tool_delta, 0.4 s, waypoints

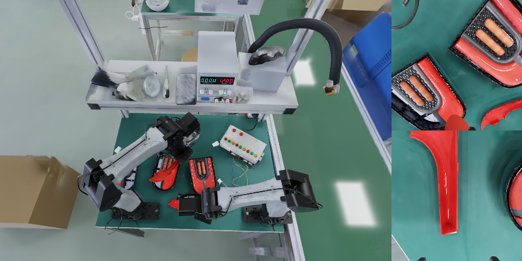R 42 893 155, -4 99 14, 36 -12 93, 49. L -54 790 336, 9 99 6, 74 -3 -67, 18. Camera 971, 1 86 50, 100 -1 0

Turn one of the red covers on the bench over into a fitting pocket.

R494497518500496501501 L504505502500499500494
